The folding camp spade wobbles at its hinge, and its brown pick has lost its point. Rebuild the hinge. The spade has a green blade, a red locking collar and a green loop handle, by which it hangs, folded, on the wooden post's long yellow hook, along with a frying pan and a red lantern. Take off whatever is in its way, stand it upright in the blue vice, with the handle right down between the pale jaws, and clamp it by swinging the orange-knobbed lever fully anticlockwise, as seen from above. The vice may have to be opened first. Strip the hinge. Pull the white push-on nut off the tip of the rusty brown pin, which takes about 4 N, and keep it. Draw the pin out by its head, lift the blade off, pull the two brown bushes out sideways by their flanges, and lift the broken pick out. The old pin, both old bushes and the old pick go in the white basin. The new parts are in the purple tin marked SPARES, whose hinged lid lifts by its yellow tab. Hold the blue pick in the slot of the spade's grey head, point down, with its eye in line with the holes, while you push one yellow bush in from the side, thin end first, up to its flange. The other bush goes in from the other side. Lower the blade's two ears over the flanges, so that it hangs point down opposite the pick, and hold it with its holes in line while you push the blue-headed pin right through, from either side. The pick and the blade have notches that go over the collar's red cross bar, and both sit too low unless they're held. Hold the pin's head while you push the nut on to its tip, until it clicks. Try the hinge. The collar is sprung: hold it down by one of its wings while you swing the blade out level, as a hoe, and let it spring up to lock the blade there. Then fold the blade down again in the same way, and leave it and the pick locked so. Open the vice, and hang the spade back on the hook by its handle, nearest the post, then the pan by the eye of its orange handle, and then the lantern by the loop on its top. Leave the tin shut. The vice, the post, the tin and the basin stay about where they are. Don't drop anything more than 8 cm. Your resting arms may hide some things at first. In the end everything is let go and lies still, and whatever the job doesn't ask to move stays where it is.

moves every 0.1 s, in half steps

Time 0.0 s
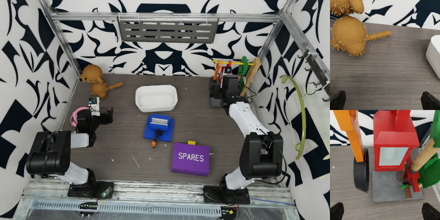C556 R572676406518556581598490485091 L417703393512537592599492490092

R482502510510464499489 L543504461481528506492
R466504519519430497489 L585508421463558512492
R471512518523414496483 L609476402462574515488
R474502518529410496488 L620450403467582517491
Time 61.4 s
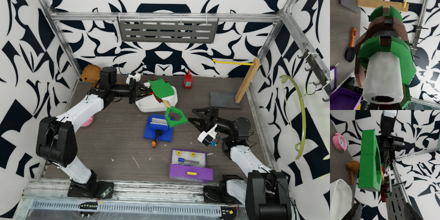C556 R524656352406491532516403520050 L485657382598516507516401505012

R524590503421524499500 L494494487558528502490
R526598508417530497500 L495490488561530502490
R528600507415532498500 L493486490559532500490
R529596506417534497500 L494486484559532500490
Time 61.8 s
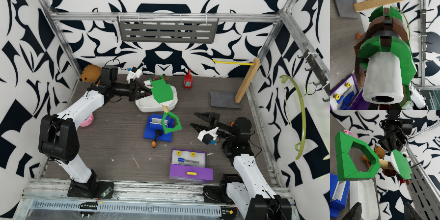C556 R527664352411503545521414547050 L484658383598519502519406473012

R527590506419534497500 L492486483557532500490
R524584506419534497500 L494488478555534499490
R520582504422534497500 L494488478552534499490
R515580502424534499500 L494488478551534497490
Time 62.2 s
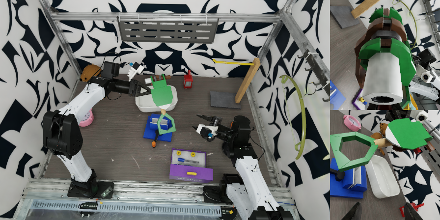C556 R531671354421521557531433567050 L484657384597525497518421442012

R506578497428532500500 L493488477548534497490
R501572499431530501500 L493486477548534497490
R497568500433530501500 L493486477547534495490
R494566503436530501500 L494486476545532497490
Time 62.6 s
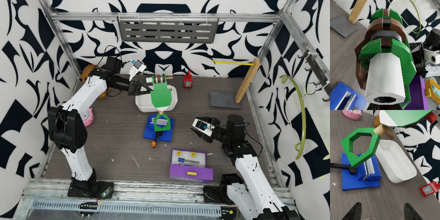C556 R530678355428537559541454579050 L484657384595529492510444418012

R486570502438530502500 L494488476545530497490
R483572502439530501500 L494490476544530498490
R474570501439530501500 L494490478544530498490
R473568503436532501500 L495490480544530498490
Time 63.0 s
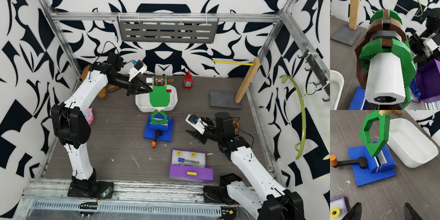C556 R526687356436554554552479583050 L484656385593535490499473404012

R464564502441526500500 L498492480540528496490
R460562501445520499500 L500492482537526496490
R473546494462512499500 L501500480527522497490
R489530491477508499500 L501506483520518495490
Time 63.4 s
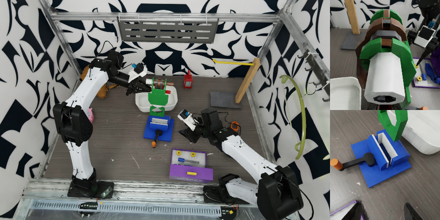C556 R520694357441566546559497581050 L483657386591540490489501401012

R501516489489504499500 L501524477503512494490
R501512489492500500500 L503538476489508494490
R499512487493498498500 L503532473481506493490
R496510487494496500500 L503502473482504492490
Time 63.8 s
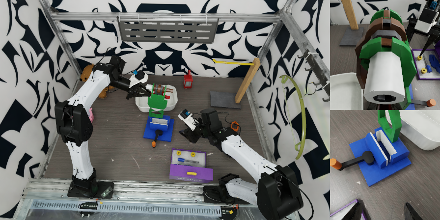C556 R520695357442567546561499579050 L482664386590543489486504401012

R498510489 L506480476485504489490
R498508491 L504482475483504491490
R498506491 L504482472481504490490
R497506494 L503482470481504490490
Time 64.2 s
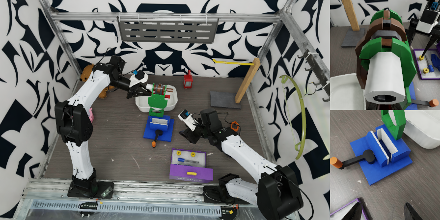C556 R520695357442568545561500579050 L483664386590543490486506401012

R497506494 L503482470481504490490
R497504494 L503482473483504491490
R499506496 L504482478486504491490
R500504497 L504482483489504491490
